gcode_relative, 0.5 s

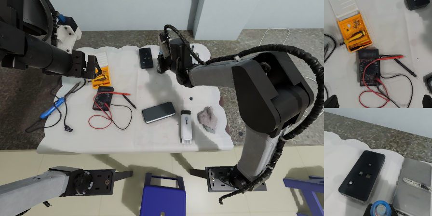R 522 -14 103, 81 42 -41, 46 -89 0, 18. L 329 234 233, 48 -5 -87, -13 -99 -1, 93. Camera 42 -6 552, 42 -1 -91, -2 -100 0

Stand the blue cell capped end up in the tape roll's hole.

T1 G91 G1 X-1.0 Y1.2 Z-19.8 A0.2 B-0.1 C0.5 S11.6
T2 G91 G1 X0.3 Y1.6 Z0.2 A0.3 B-0.1 C0.0 S93.1
